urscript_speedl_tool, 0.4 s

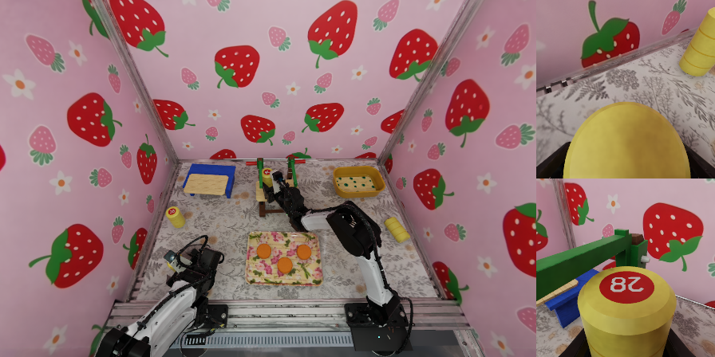R -4 733 598, -53 1 85, 85 0 53, 56. L -339 840 272, -74 50 45, 50 -2 86, 94. Camera 893, 0 77 64, 100 0 0

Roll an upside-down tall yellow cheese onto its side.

speedl(in_tool([0.003, 0.000, 0.000, -0.01, 0.01, -0.01]), a=5) # right
rq_move(34) # right
speedl(in_tool([0.000, -0.001, 0.000, 0.00, 0.00, 0.00]), a=5) # left
rq_move(0) # left
